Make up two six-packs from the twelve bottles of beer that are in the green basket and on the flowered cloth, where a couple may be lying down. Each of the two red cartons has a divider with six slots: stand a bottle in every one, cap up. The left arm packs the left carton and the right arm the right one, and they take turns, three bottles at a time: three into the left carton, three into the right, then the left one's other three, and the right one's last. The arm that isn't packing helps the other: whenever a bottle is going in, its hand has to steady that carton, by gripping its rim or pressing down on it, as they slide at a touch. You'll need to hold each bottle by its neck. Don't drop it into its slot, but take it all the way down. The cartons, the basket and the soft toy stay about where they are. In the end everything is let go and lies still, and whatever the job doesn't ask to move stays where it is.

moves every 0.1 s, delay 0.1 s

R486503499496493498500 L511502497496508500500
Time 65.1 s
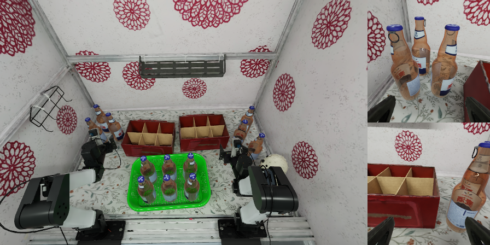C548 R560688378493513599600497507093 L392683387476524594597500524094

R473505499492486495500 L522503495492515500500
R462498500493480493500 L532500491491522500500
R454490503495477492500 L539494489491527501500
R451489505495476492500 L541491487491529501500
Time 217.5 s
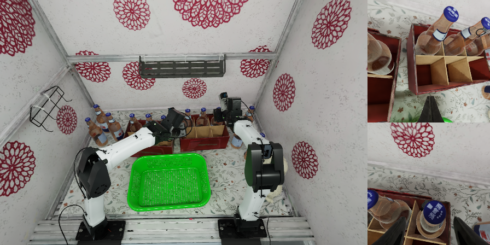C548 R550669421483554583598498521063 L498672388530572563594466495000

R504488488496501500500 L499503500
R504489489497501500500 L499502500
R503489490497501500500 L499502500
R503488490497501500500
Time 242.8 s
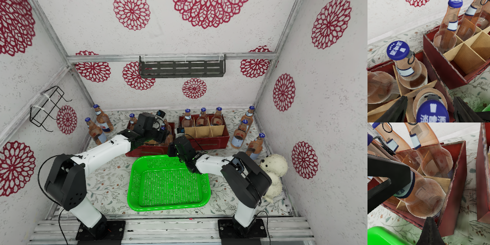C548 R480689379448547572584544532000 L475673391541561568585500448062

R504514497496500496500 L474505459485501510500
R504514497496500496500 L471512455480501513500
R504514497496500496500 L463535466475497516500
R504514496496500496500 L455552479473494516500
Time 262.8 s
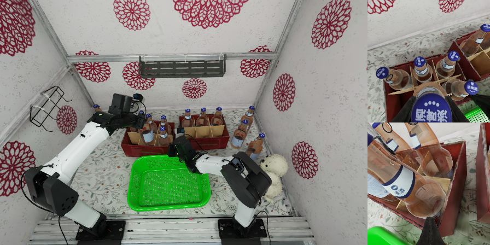C548 R480689379448547572584544532000 L451652391525569568593501464039

R504514496496500496500 L501503500
R504514496496500496500 L501503500
R504514496496500496500 L501505504501500500490
R504514497496500496500 L501507507503500499490
R504514496496500496500 L501516508504500499490
R504514496496500496500 L502523507504500498490
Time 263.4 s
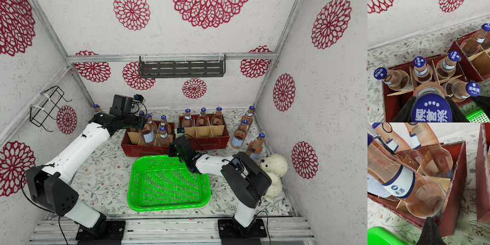C548 R480689379448547572584544532000 L452654392525568569593501464039

R504514497496500496500 L502527505504501498490
R504514496496500496500 L501527505504501498490
R504514496496500496500 L501524504505501498490
R504514496496500496500 L501522504505500498490
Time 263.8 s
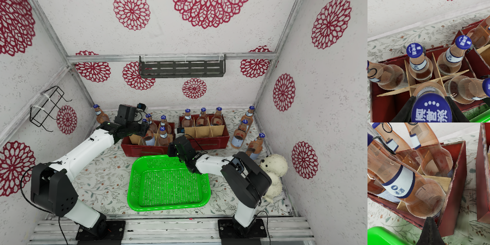C548 R480689379448547572584544532000 L452668391525570567593501464039

R504514496496500496500 L501517504505500498490
R504514497496500496500 L501512503504500499490
R504514497496500496500 L501507504504500499490
R504514496496500496500 L501504504503500499490
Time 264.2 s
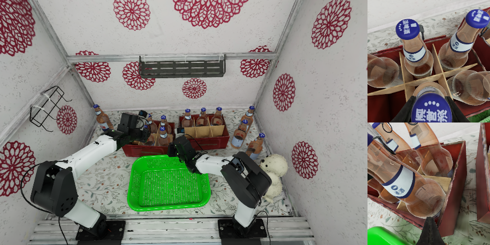C548 R480689379448547572584544532000 L451678391525570567593501464039

R504514496496500496500 L500505503
R504514496496500496500 L500508501501500500490
R504514496496500496500 L497520494495500502490
R504514496496500496500 L494532488489500504490
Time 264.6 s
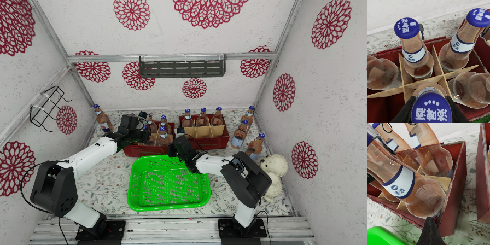C548 R480689379448547572584544532000 L451679391526568569593501464039

R504514496496500496500 L494531487489500505525
R504514496496500496500 L494531486489500505526
R504514497496500496500 L491510479492500503523
R504514496496500496500 L486503466490500504500
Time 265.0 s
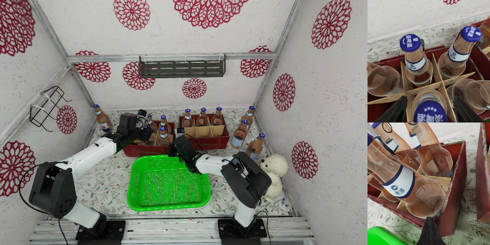C548 R480689379448547572584544532000 L452673393528561574593501464063

R504514496496500496500 L481503455483500507500
R504514496496500496500 L479509449477500510500
R504514496496500496500 L468523469473496510500
R504514497496500496500 L457534489472492510500
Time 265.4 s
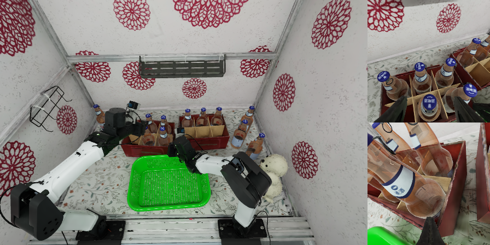C548 R480689379448547572584544532000 L450649388531547583593501464063

R504514497496500496500 L450553502470490510500
R504514496496500496500 L465569498468494510500
R504514496496500496500 L485582490466499510500
R504514496496500496500 L497585484466502509500
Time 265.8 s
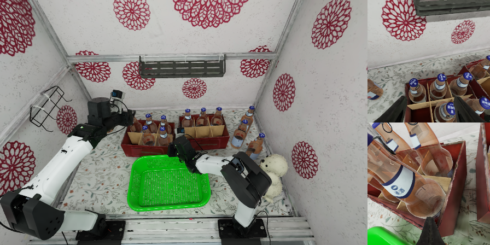C548 R480689379448547572584544532000 L436639392522545587597501476063

R504514496496500496500 L499580483468502509500
R504514496496500496500 L499576483470502508500
R504514496496500496500 L499575484470502508500
R504514497496500496500 L499571483471502508500
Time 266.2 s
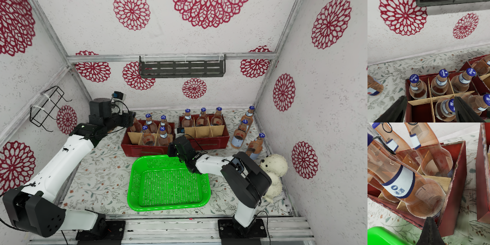C548 R480689379448547572584544532000 L436643392521549584597501475063

R504514497496500496500 L486559490474498506500
R504514496496500496500 L473543497479494505500
R504514496496500496500 L462528504484491503500
R504514497496500496500 L455518510488489502500
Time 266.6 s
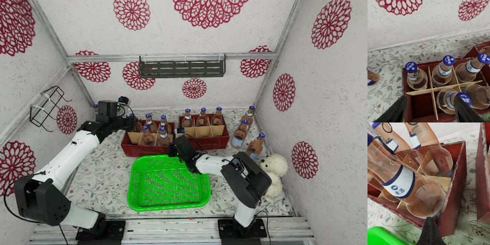C548 R480689379448547572584544532000 L434655395518561577597501476063

R504514496496500496500 L456516510489489502500
R504514496496500496500 L458519509488490501500
R504514496496500496500 L459521508487490501500
R504514497496500496500 L460522507487490501500
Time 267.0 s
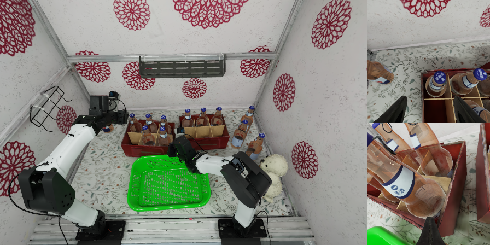C548 R480689379448547572584544532000 L421654403509561578599501488063

R504514496496500496500 L459522506487490500500
R504514496496500496500 L459523505487490500500
R504514496496500496500 L458523505487490500500
R504514496496500496500 L458523505488490500500
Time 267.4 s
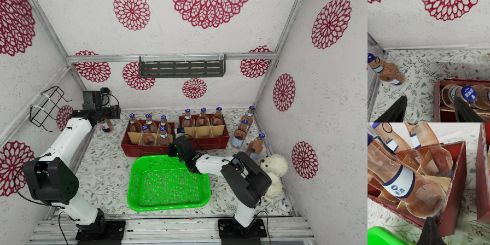C548 R480689379448547572584544532000 L408655411501562579600500498063

R504514496496500496500 L458524504488490499500
R504514496496500496500 L459525503488490499500
R504514497496500496500 L458525504488490499500
R504514497496500496500 L459526503488490499500
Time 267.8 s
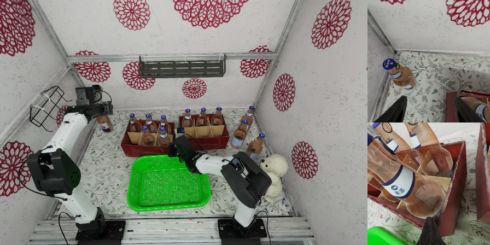C548 R480689379448547572584544532000 L395656417494562578600500508063

R504514496496500496500 L461526501488490499500
R504514496496500496500 L471525495488492498500
R504514496496500496500 L476525493488493498500
R504514496496500496500 L479524492488493498500
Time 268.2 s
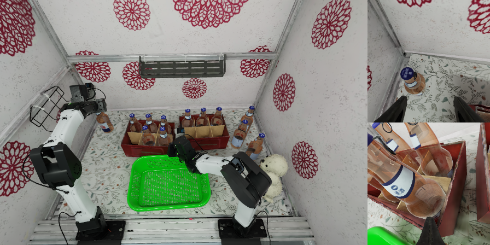C548 R480689379448547572584544532000 L385657423488561578599500515063

R504514497496500496500 L479524492488493498500
R504514496496500496500 L479526491488493498500
R504514497496500496500 L481527489488493498500
R504514496496500496500 L484526488488494498500
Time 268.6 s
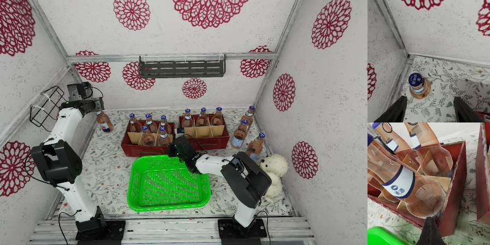C548 R480689379448547572584544532000 L380657425485561578598500518063

R504514496496500496500 L485524488488494497500
R504514496496500496500 L486523489488494497500
R504514497496500496500 L486523489488494497500
R504514496496500496500 L487526487488494497500
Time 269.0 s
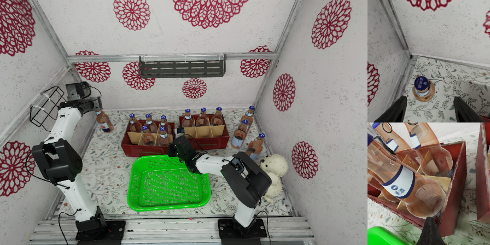C548 R480689379448547572584544532000 L377657427484561578598500520063

R504514496496500496500 L490526485488495497500
R504514497496500496500 L492526484488495497500
R504514496496500496500 L493526485488496497500
R504514496496500496500 L494526485488496497500
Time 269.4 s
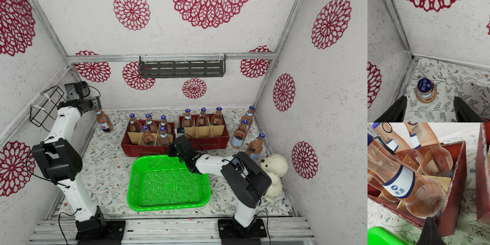C548 R480689379448547572584544532000 L375657427483561578598501521063

R504514496496500496500 L494526485488496497500
R504514496496500496500 L494526485488496497500
R504514496496500496500 L495524485488496497500
R504514497496500496500 L498520487490497497500
R504514496496500496500 L501513489492498498500
